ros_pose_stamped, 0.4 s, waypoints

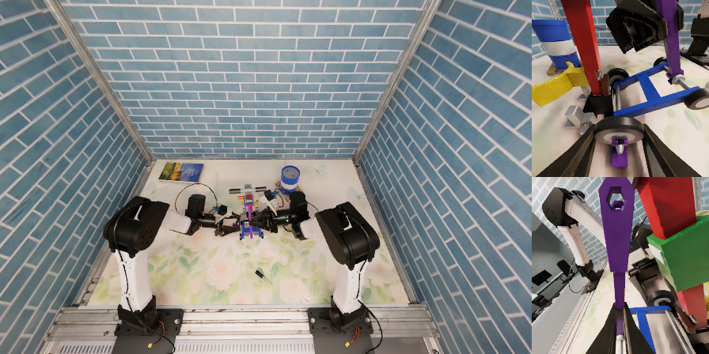R 294 -16 122, -13 99 -6, 85 8 -52, 9. L 335 50 29, 4 -96 -26, -100 -4 -1, 55. Camera -53 -58 801, 64 -1 -77, -1 -100 1
right_pose: {position: {x: 0.2944, y: -0.0163, z: 0.1222}, orientation: {x: -0.610, y: -0.394, z: -0.297, w: 0.620}}
right_gripper: {position: 0.0092}
left_pose: {position: {x: 0.3353, y: 0.0503, z: 0.0291}, orientation: {x: 0.572, y: -0.553, z: 0.438, w: 0.419}}
left_gripper: {position: 0.0553}

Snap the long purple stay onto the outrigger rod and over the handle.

right_pose: {position: {x: 0.2976, y: -0.0175, z: 0.1266}, orientation: {x: -0.612, y: -0.391, z: -0.294, w: 0.622}}
right_gripper: {position: 0.0000}
left_pose: {position: {x: 0.3350, y: 0.0502, z: 0.0292}, orientation: {x: 0.571, y: -0.553, z: 0.438, w: 0.420}}
left_gripper: {position: 0.0148}
